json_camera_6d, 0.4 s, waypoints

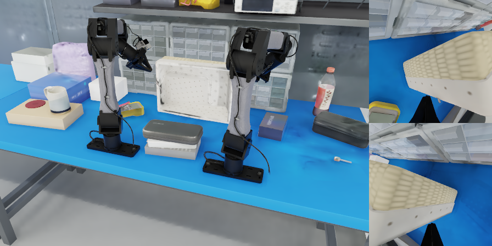R 248 -179 1213, -46 31 84, 84 47 29, 0. L -159 -243 1342, 72 53 44, 63 -23 -74, 0. Camera 635, 0 -88 -48
{"right": {"position": [0.248, -0.179, 1.213], "rotation": [0.301, -0.830, 0.470, 0.837, 0.466, 0.286], "gripper": 0.000}, "left": {"position": [-0.159, -0.243, 1.342], "rotation": [0.296, -0.813, 0.502, 0.626, -0.233, -0.745], "gripper": 0.000}}

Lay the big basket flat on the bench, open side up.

{"right": {"position": [0.242, -0.181, 1.212], "rotation": [0.308, -0.819, 0.485, 0.813, 0.491, 0.313], "gripper": 0.000}, "left": {"position": [-0.153, -0.250, 1.337], "rotation": [0.291, -0.820, 0.492, 0.591, -0.250, -0.767], "gripper": 0.000}}
